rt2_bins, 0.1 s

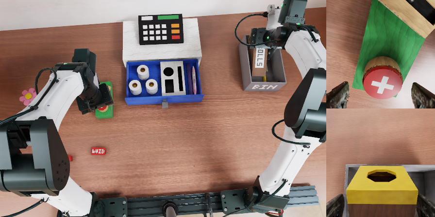R 555 -367 104, 56 -4 -83, -8 -100 0, 71. L 343 235 69, 2 0 -100, 30 -95 1, 58. Camera 72 30 786, 32 -2 -95, -7 -100 0

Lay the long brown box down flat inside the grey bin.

0 128 128 128 128 128 128 66 127 128 128 128 128 128 98
